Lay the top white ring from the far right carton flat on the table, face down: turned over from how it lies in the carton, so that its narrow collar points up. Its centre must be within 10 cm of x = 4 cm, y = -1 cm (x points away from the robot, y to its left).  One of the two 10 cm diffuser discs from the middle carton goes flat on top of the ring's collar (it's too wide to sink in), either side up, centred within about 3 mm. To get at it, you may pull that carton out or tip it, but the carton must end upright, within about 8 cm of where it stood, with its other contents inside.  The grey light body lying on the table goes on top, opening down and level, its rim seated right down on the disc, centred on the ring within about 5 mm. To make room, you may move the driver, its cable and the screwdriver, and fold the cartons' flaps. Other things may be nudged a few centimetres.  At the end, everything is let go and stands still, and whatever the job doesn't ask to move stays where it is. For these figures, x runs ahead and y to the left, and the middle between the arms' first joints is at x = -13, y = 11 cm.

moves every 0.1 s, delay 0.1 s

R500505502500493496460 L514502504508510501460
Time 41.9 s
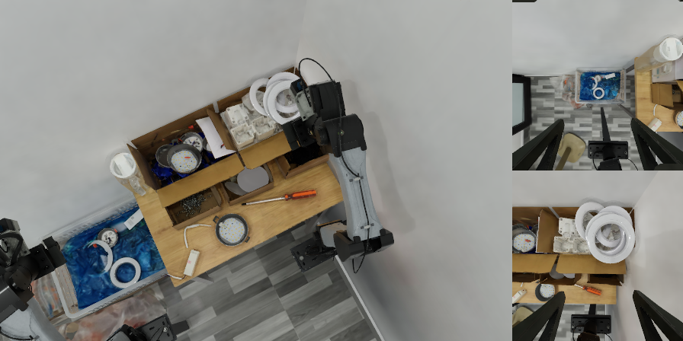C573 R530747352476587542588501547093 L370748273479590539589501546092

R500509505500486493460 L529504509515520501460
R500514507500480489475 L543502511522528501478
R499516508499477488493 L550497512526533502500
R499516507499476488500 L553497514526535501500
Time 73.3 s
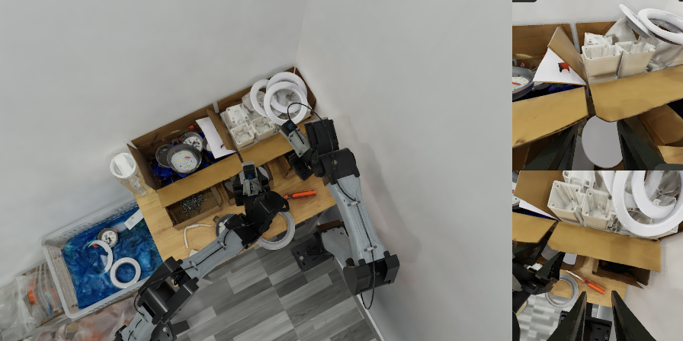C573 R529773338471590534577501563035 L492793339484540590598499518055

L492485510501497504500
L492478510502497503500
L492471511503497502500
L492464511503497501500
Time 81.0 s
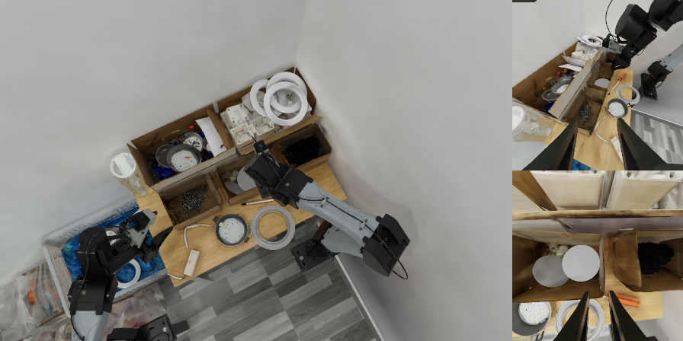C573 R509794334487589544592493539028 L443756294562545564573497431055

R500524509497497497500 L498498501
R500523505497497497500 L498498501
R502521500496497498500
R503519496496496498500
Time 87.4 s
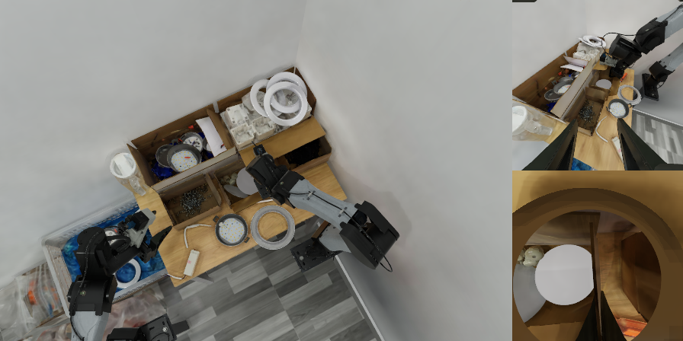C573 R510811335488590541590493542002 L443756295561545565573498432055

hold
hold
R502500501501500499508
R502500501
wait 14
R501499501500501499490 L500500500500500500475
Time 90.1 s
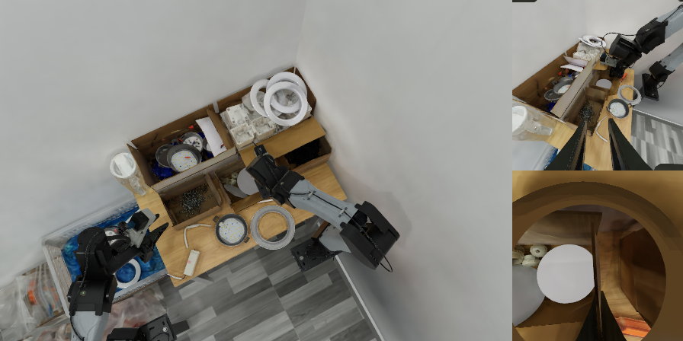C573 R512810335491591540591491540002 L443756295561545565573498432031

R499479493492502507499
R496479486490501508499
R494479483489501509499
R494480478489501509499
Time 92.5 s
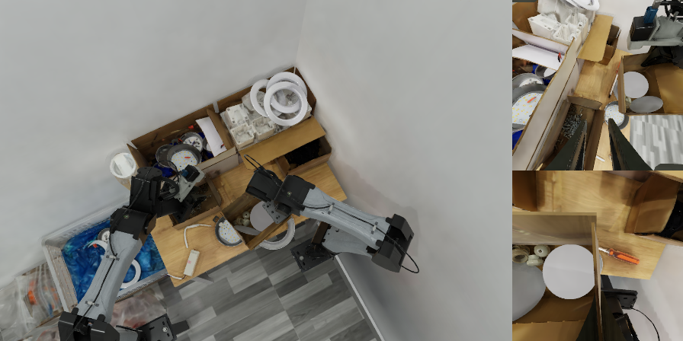C573 R519789309499599514579492561002 L466775317562571534563480425031

R486491492495498508499 L524522510494502501500
R486491492495498508499 L521521506495501501500
R486491492496498508499 L521520505496500500500
R486491492496498508499 L516516504
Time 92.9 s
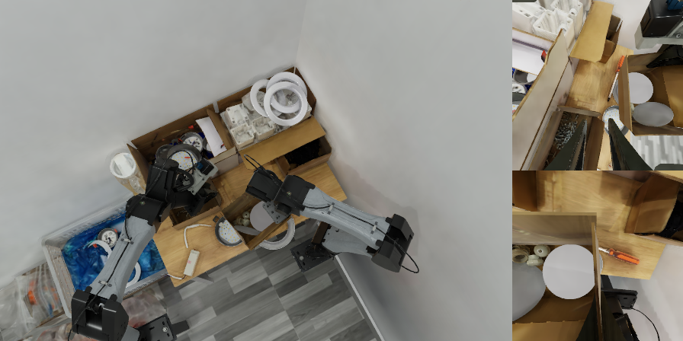C573 R518788309498599514579493561002 L472780320562573529562478424031

R488493493496498507499 L514515503
R490494493496498506499 L513515502
R490494494496498506499 L514517501
R490494494497498506499 L513518500497500501500
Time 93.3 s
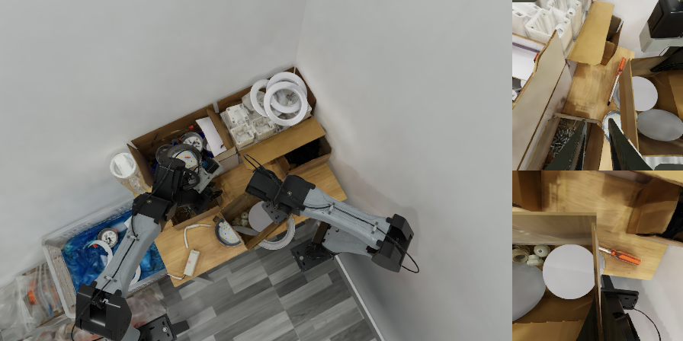C573 R518788308498599513579494562002 L475782321562572530562478425031

R490494494497498506499 L512518499497500501500
R490494494497499506499 L512518499497500501500
R490494494497499506499 L511519499496500501500
R490494494497499506499 L509518498496500501500
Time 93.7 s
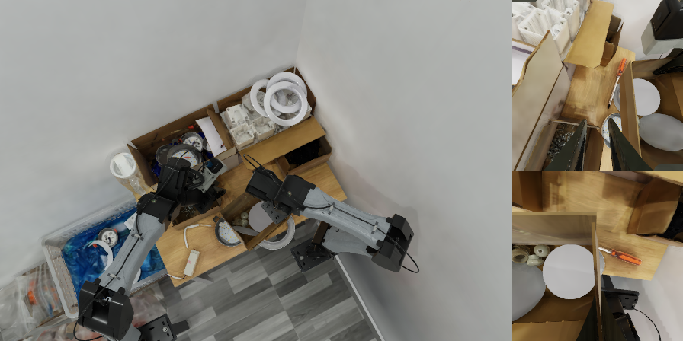C573 R518788308498599513578494562002 L477783322562572530562478425031

R490494494497498506499 L507516498497500501500
R490494494497498506499 L507513498
R492495495497499505499 L506513497497501500500
R493496496498499504499 L506513496496501500500
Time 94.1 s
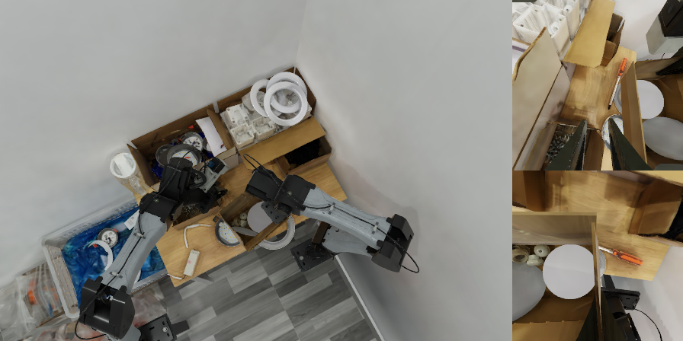C573 R517788308496599512578495562002 L477784322562573531562479425031

R493496496498499504499 L506513496496501500500
R493496496498499504499 L506513496496501500500
R493496496498499504499 L506513496496501500500
R493496496498499504499 L506513496496501500500
R493496496498499504499 L505511496497501500500
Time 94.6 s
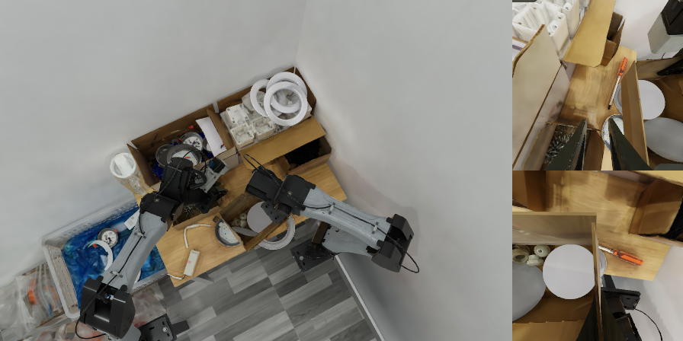C573 R517787308496599512578496562002 L478786322561573529562478425031

R495497497498499504499 L504507497
R496498498 L502504497
R498498499 L502504498
R498498500 L502504498
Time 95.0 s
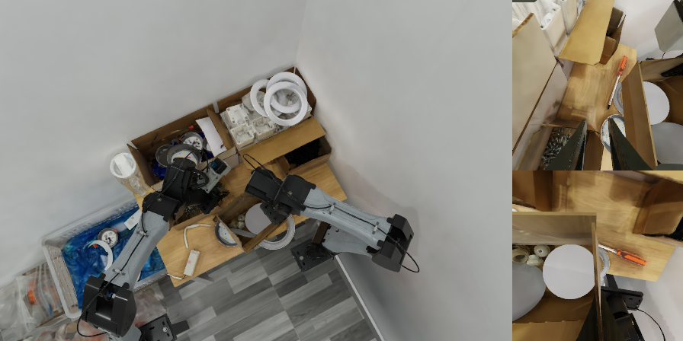C573 R516787307494599510578499563002 L478787322561574529562477425031

R499498501 L502504498
R499498501 L501504498
R499498501 L501504498
R499498501 L501504497
R499498501 L501504498
R499498501 L501504498
R499498501 L501504497
L501504497
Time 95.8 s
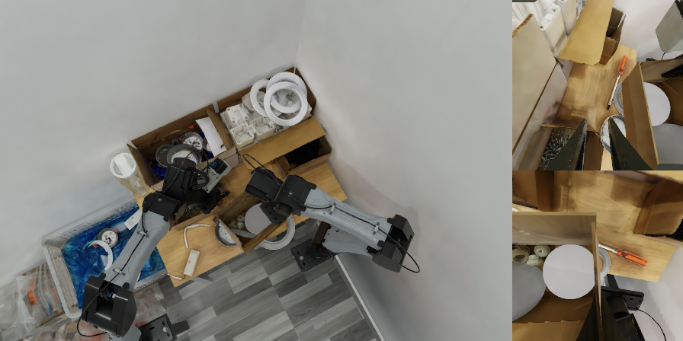C573 R516787307493599510578500563002 L478787322562573529562477425031

L501503498
L500504497
L500504498
L505501491
L510499485
L513496480
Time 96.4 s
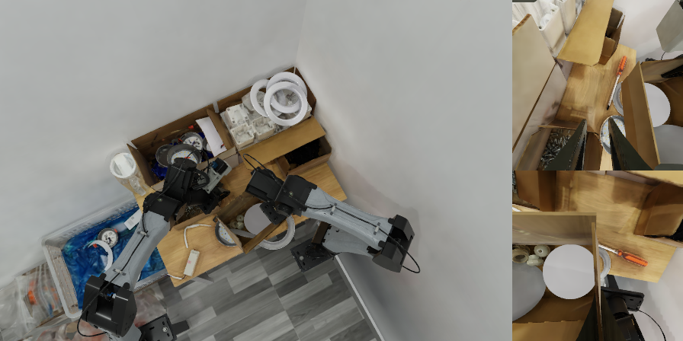C573 R515786307492599510578500563002 L480787321562574527561476425031

L512491480
L505487487
L504483489503498499500
L504483489503498499500
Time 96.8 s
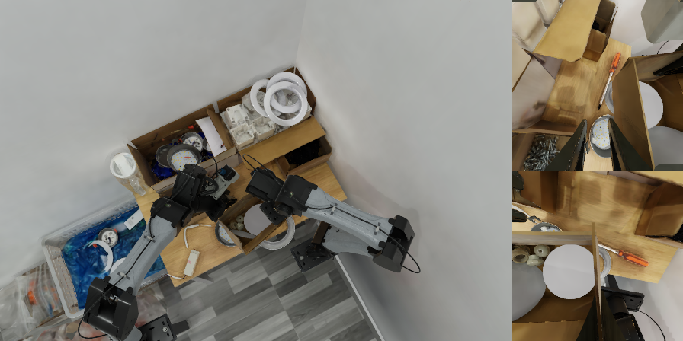C573 R515786306491599509577501564002 L483788317561575526562476425031

L506484486
L507484487
R501501502 L509483485
R501501502501503499499 L509484485
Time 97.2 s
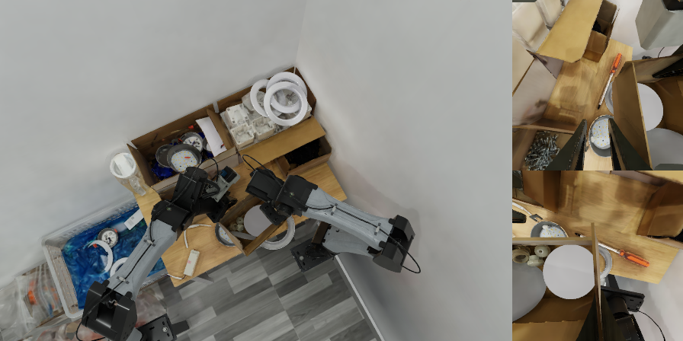C573 R515786306491599508577502564002 L485787315560575527563477425031

R501501502 L505485487
R501501503 L502486488
R501501503 L501488489
R501501502 L499489491
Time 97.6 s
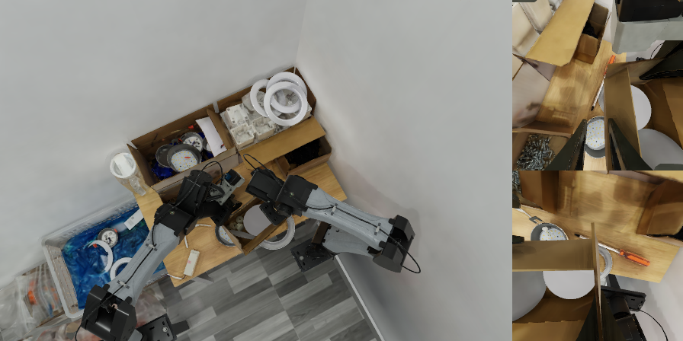C573 R515786306491599509578502563002 L488785313562574527561476425031

R501501502 L497491494
R501501502 L497492494
R501501502 L497492494
R501501502 L497492494
R501501502 L497492494
R501501502 L497492494
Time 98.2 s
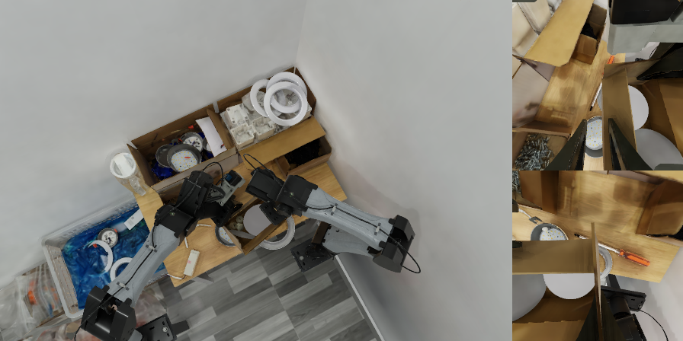C573 R515786306491599509578501563002 L487784312561574527562476425031

R501501502 L498493496
L499496498
hold
hold
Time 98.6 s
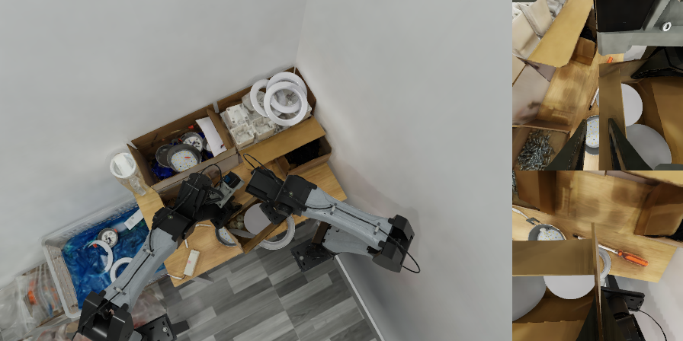C573 R515786307492599510578500563002 L487782311562573528562477425031

hold
L488490498
L478479498
L479475499
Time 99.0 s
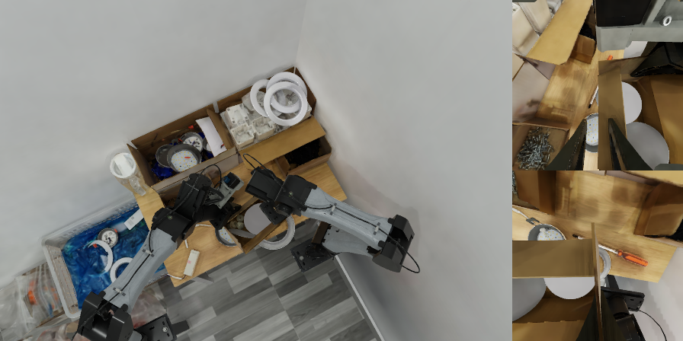C573 R515786307492599510578500563002 L485782309560576526563475426031

L475469502506500498500
L472466501508500496500
L473469499508500496500
R498499498498501500499 L469477492508500497500
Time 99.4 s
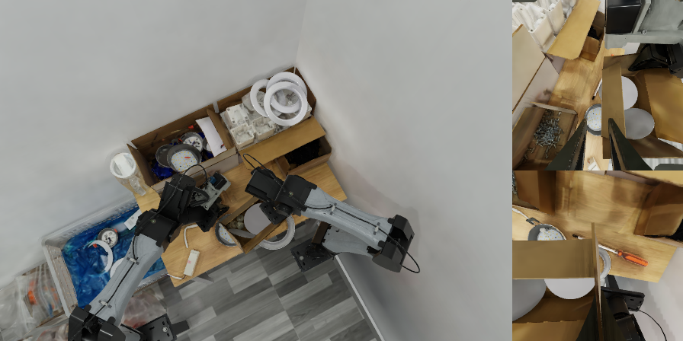C573 R515786307492599510578500563002 L476772309561572532564478427031

R496499496496503501499 L467488486507500498500
R495498495495504502499 L465492486508499498500
R492496492492507503499 L465488487510499497500
R489495489488509504499 L464486487511499497500
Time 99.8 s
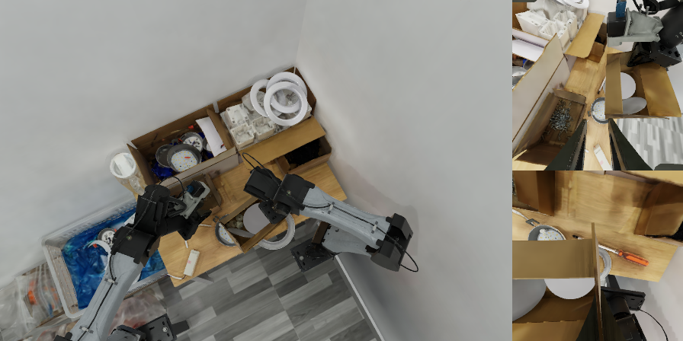C573 R514786307492599508580501561002 L465768303561568540566483427031

R489495487487510505499 L466488487510499497500
R489495484485511505499 L466487487510499497500
R488494483484512505499 L466488486510499497500
R487494483484512504499 L467488486510500497500
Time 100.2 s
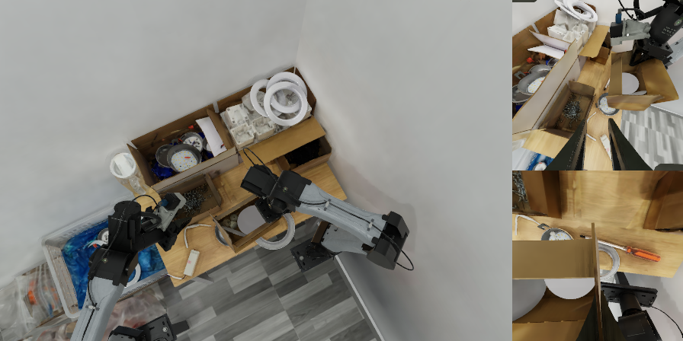C573 R511785304489599499585510552002 L452764298561562550570488430031

R487494483483512504499 L468488485510500497500
R487494482482512504499 L467489484510501497500
R487494483483512504499 L469491484509501497500
R486493482482512504499 L469490484510501497500
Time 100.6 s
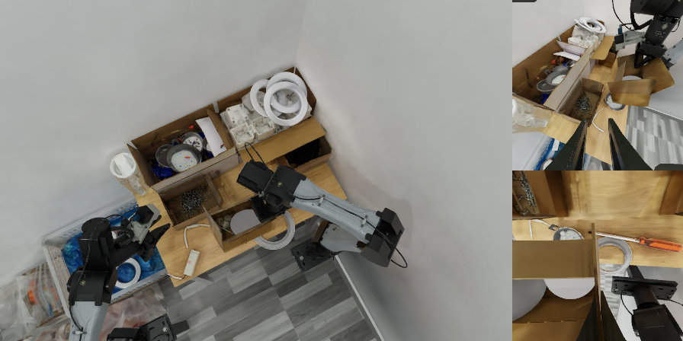C573 R507784301486598487590518540002 L440759293559554560574494433031

R486492481482512503499 L469489483510502496500
R487492482482512503499 L470489483510502497500
R485492481480513502499 L484492489508504498500
R483491479478515502499 L497495495506506498500
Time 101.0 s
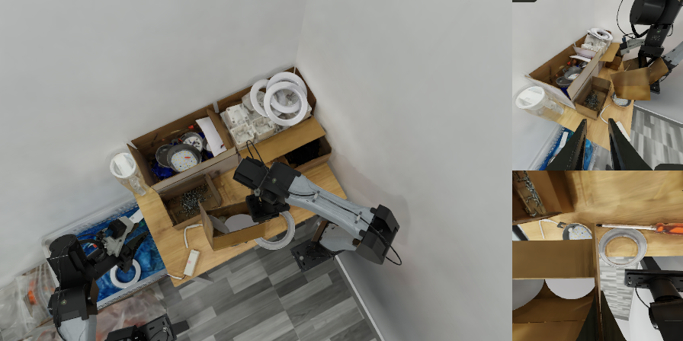C573 R503782298482595476594524526002 L429756288558547566576498435031

R481490478476516501499 L502499498503505498500
R481488477475517501499 L501501499501503498500
R481487477474517500499
R481487476473517500499
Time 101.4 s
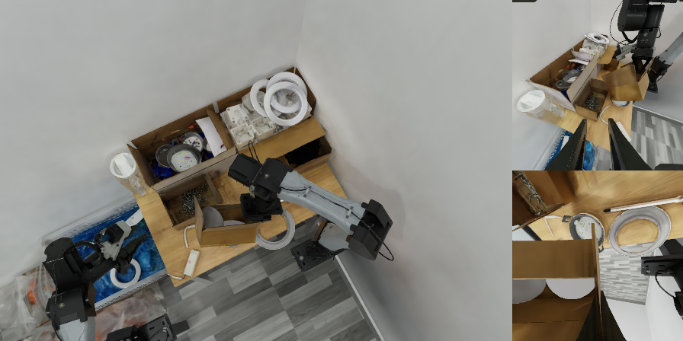C573 R497781293477589461596527506002 L430755287561545565574498433031

R480486477473516499499 L498500501
R480486477473516498499 L498501502
R479485478473515498499 L499501502
R479484478472515498499 L499501502
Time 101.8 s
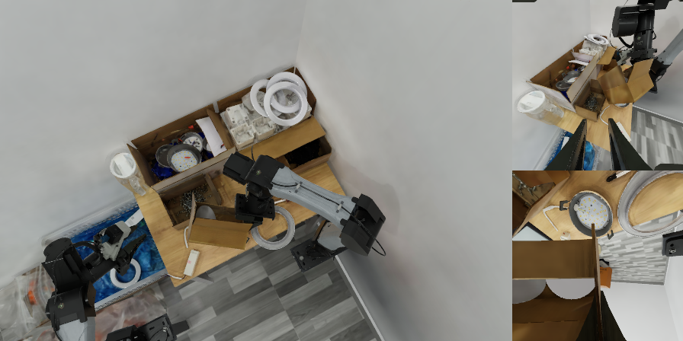C573 R492779289474580446596521484002 L430755287561545565574498432031

R478484478472515498499 L499502502
R479483478472514497499 L499502502
R485485482478510498499 L499502502
R487486482479508497499 L499501502
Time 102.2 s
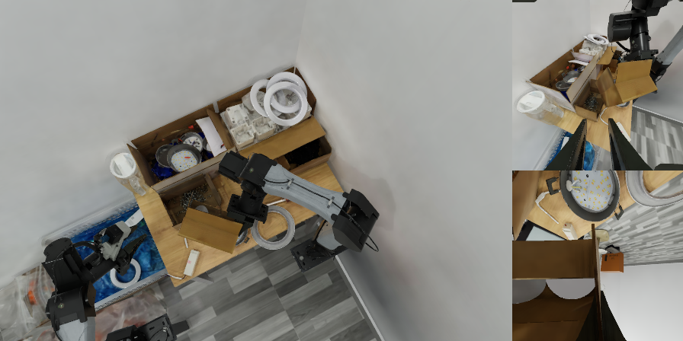C573 R486776285468569435593512467002 L430755287561545565574498432031

R487487482480507498499 L499501502
R486487482481507498499 L498501502
R490489485484505499499 L498501502
R493490485485504498499 L498502502
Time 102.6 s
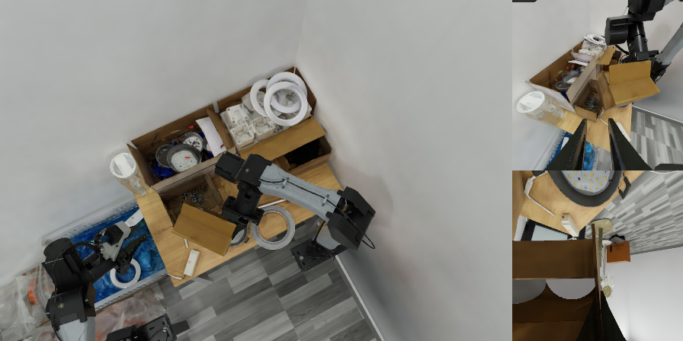C573 R482774283464561429591506459002 L430755287561544565574498432031

R494491486485504497499 L499502502
R493492485484504497499 L499502502
R493492485483504497499 L498502502
R494493485484503497499 L498502502
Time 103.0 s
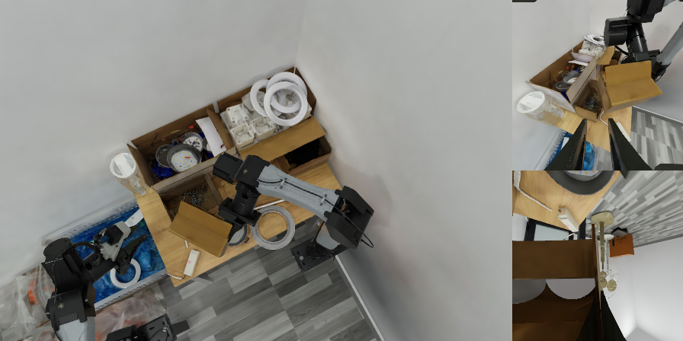C573 R480773282462556426589500454002 L430755287561544565573498432031

R497494486486502498499 L499502502
R499496488489501498499 L499502502
R501497489491500499499 L499502502
R502498490492499499499 L499502502
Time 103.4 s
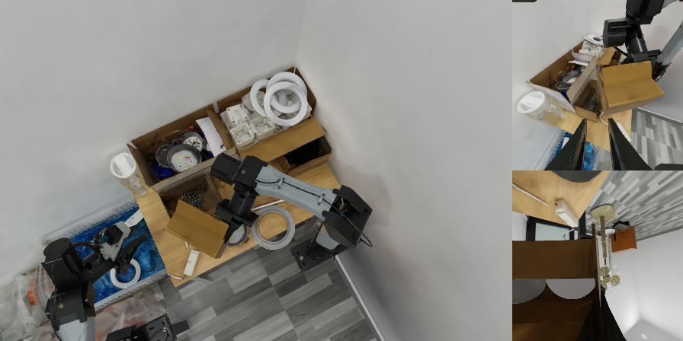C573 R478772281461553425588496452002 L430755287561544565573499432031

R502498490492499499499 L499502502
R502498490493499499499 L499501502
R503498490493499500499
R503498490493499500499
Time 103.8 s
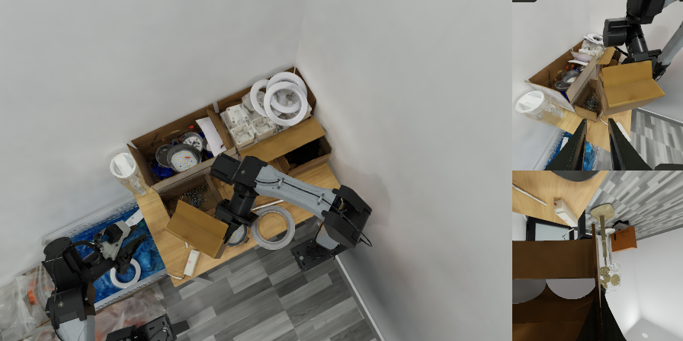C573 R478772281461552424588496452002 L430755288562545565573497432031

R503498491493499500499
R503498491493499500499
R503498490489499502499
R502498490485499504499
R502498491486499504499
R502497492489499504499
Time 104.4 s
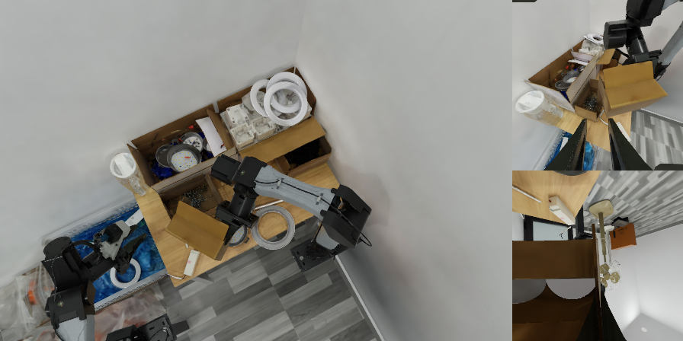C573 R479772280461548421588493453002 L429755288562545565573497432031

R502496494492500503499
R502496494493500503499
R502497494493500502499
R503497494493500502499
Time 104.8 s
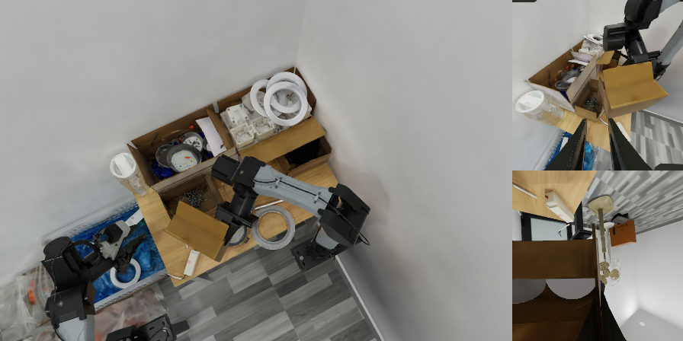C573 R478772280460546421588494453002 L429755288562545565573497432031

R503497494494500502499
R503497494494500502499
R503496495494500502499
R503496494494500501499
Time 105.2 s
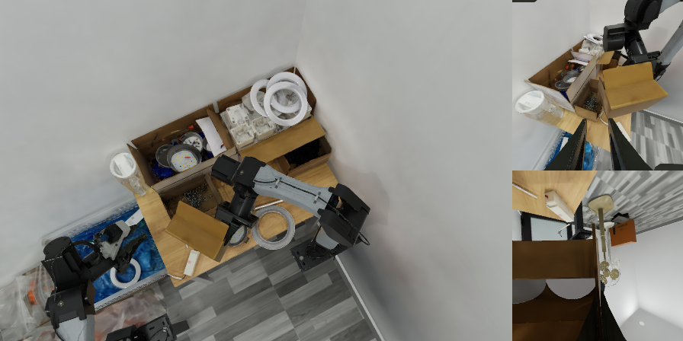C573 R478772280460546420588494453002 L429755288562545565573497432031

R503496494494500502499
R503496494493500502499
R503496494491500503499
R503496494492500503499
R503496494492499503499
R502497494493499502499
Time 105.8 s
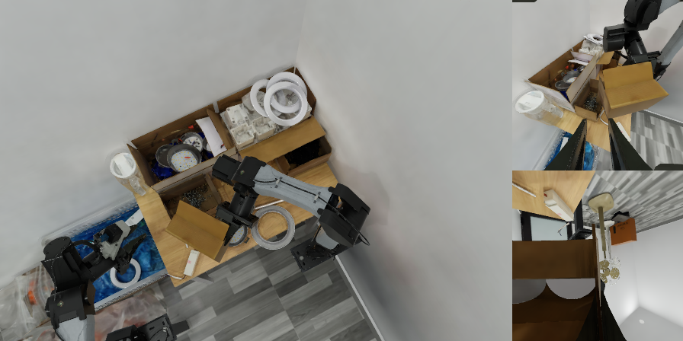C573 R478772280460544420588494452002 L429755288562545565573497432031

R502497495493499502499
R502497495494500502499
R502497495494500502499
R503496494493500501499
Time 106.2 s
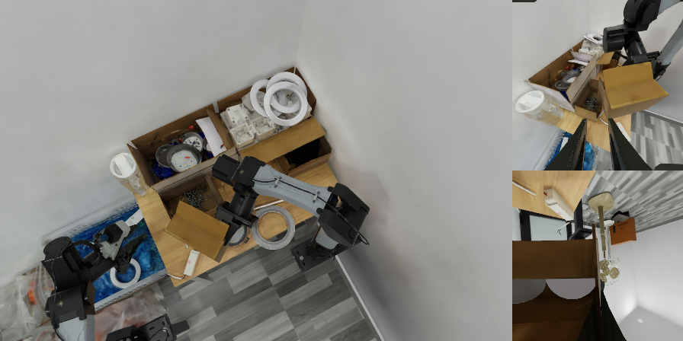C573 R478772280460544420588494453002 L429755288562545565573497432031

R503496494493500501499
R503496494492500502499
R503496494491500502499
R503496495491500502499
R503497495492500502499
R503498494493500502499
R503498494493500501499
